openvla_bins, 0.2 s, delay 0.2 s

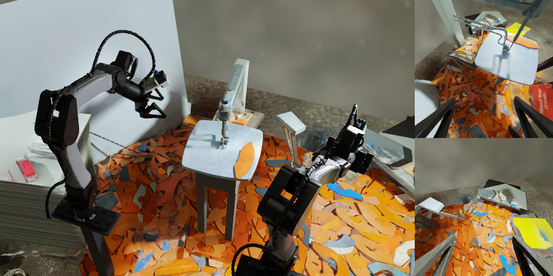R 448 43 1250, 52 -12 85, 80 40 -44, 93. L -156 -107 1368, 75 38 55, 17 69 -71, 93. Camera 1003, 1 -71 -70

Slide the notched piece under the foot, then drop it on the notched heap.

128 128 128 127 128 128 254 128 128 128 128 128 128 255
